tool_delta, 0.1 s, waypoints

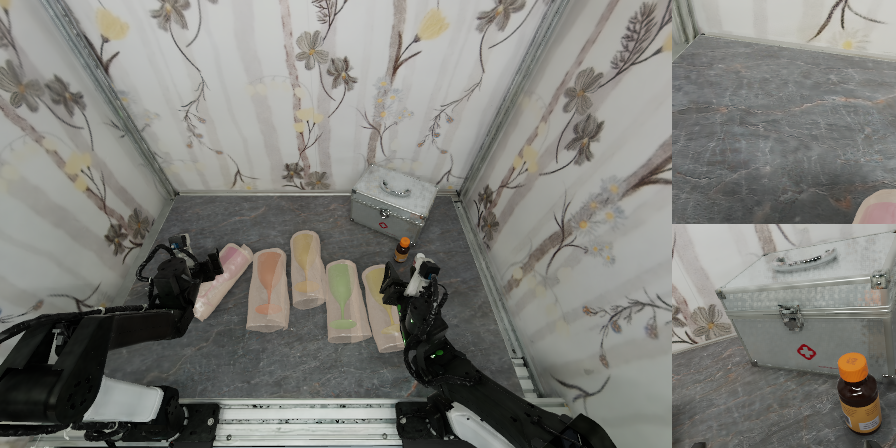R 166 619 357, -3 12 99, 96 30 -1, 65. L -391 681 438, -18 34 92, 98 -3 20, 94. Camera 797, 0 78 63, 100 0 0

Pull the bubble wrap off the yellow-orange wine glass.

R448435463506477528499
